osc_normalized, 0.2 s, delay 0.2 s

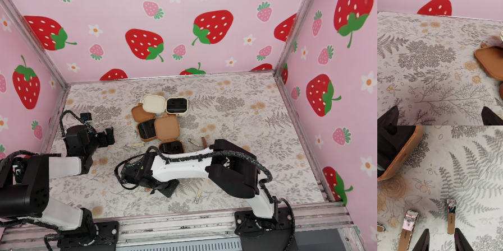R 147 26 46, 23 -15 -96, -65 -76 -4, 30. L 386 302 81, 87 -4 -49, 0 -100 8, 92. Camera -136 -45 849, 56 -2 -83, -7 -100 -2

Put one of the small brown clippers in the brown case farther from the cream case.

[0.001, -0.002, 0.002, 0.001, 0.005, -0.002, 0.36, 0.000, 0.000, 0.000, 0.000, 0.000, 0.000, -1.00]
